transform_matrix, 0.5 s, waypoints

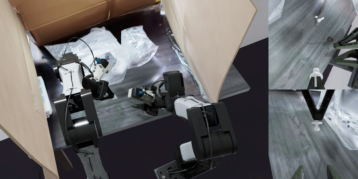R 286 -81 68, 56 65 -51, 82 -51 26, 36. L 332 -4 94, -16 -64 -75, -65 -50 57, 5. Camera -188 130 1048, 46 -20 -86, -41 -91 0
right matrix: 0.090 0.821 0.564 0.286 0.566 -0.508 0.649 -0.081 0.820 0.260 -0.510 0.068; gripper: 0.036
left matrix: 0.742 -0.650 -0.164 0.332 -0.580 -0.498 -0.645 -0.004 0.337 0.573 -0.747 0.094; gripper: 0.005

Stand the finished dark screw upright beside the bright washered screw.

right matrix: 0.214 0.876 0.432 0.294 0.813 -0.405 0.419 -0.109 0.542 0.261 -0.799 0.071
left matrix: 0.724 -0.685 -0.083 0.320 -0.653 -0.641 -0.404 0.045 0.223 0.346 -0.911 0.094; gripper: 0.000
